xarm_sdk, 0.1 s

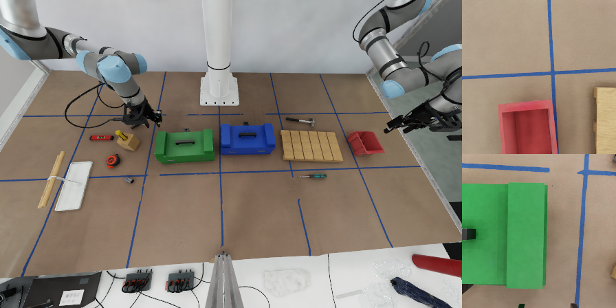R 391 -327 160, 0 0 -100, 5 -100 0, 48. L 510 807 241, 3 4 -100, -6 -100 -4, 88. Camera 856 -3 807, -42 7 -91, 6 100 5
right.set_servo_cartesian([390.7, -327.3, 160.1, -179.8, 0.2, 3.0])
right.set_gripper_position(468)
left.set_servo_cartesian([509.6, 807.5, 241.0, -177.7, -1.8, -3.4])
left.set_gripper_position(849)

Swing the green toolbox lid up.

right.set_servo_cartesian([375.9, -224.5, 150.1, -179.8, 0.2, 2.2])
left.set_gripper_position(850)
